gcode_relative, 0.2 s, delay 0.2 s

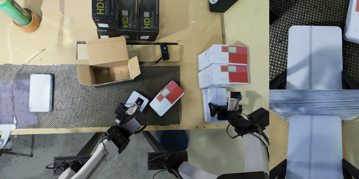R 286 -496 56, 52 -1 -85, 0 -100 2, 94. L 266 -46 32, 42 -27 -87, -53 -85 0, 93. Camera 302 10 769, 9 -9 -99, -1 -100 9

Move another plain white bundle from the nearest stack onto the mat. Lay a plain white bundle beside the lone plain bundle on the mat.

T1 G91 G1 X0.1 Y-0.5 Z0.7 A0.3 B-0.1 C0.2 S94.6
T2 G91 G1 X0.0 Y0.0 Z-0.4 A0.0 B0.0 C0.0 S94.6
